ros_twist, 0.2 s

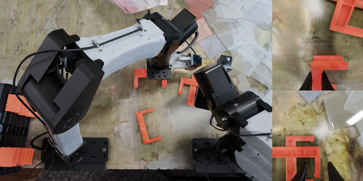R 168 -185 29, 41 -10 -91, -22 -97 0, 39. L 240 -27 36, 3 0 -100, -100 0 -3, 18. Camera -1 -2 708, 25 6 -97, 1 -100 -6

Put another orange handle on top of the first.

right_twist: {linear: {x: 0.000, y: 0.000, z: 0.002}, angular: {x: 0.00, y: 0.00, z: 0.00}}
right_gripper: {position: 0.038}
left_twist: {linear: {x: 0.001, y: -0.001, z: 0.002}, angular: {x: 0.00, y: 0.00, z: 0.00}}
left_gripper: {position: 0.000}
